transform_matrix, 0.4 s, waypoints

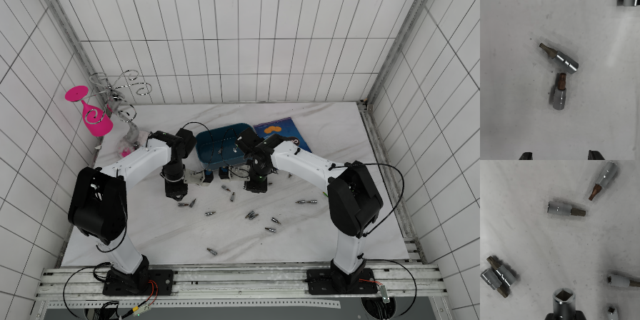R 276 -33 92, 6 23 -97, 100 -4 5, 10. L 260 201 82, -7 6 -100, -98 -19 6, 33. Camera -175 -3 909, 57 0 -82, 0 -100 -1
right matrix: 0.030 0.998 0.057 0.276 0.973 -0.042 0.229 -0.033 0.231 0.048 -0.972 0.092; gripper: 0.010
left matrix: 0.189 -0.980 -0.069 0.260 -0.979 -0.193 0.062 0.201 -0.074 0.056 -0.996 0.082; gripper: 0.033

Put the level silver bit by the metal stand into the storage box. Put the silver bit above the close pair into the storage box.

right matrix: 0.548 0.816 0.185 0.379 0.786 -0.578 0.219 -0.007 0.285 0.025 -0.958 0.132; gripper: 0.000
left matrix: 0.008 -0.997 -0.080 0.251 -0.999 -0.011 0.038 0.202 -0.038 0.080 -0.996 0.057
